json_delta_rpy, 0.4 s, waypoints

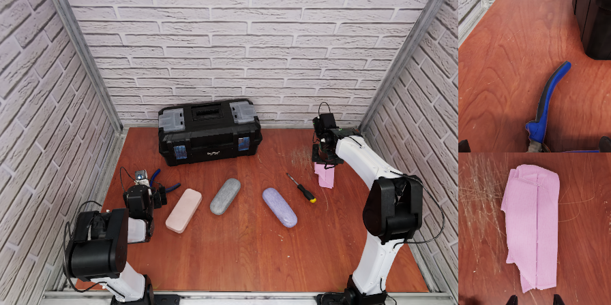R 460 -306 135, 38 -32 -87, -25 -94 23, 25. L 375 364 56, 85 22 -48, 22 -97 -6, 92. Camera -117 66 887, 63 -1 -78, 0 -100 1

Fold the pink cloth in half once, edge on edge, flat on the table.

{"right": {"position": {"x": -6.7, "y": 3.9, "z": 6.6}, "rotation": {"roll": 3.2, "pitch": -7.5, "yaw": 0.6}, "grip": 0.28}, "left": {"position": {"x": 0.1, "y": 0.0, "z": 0.1}}}
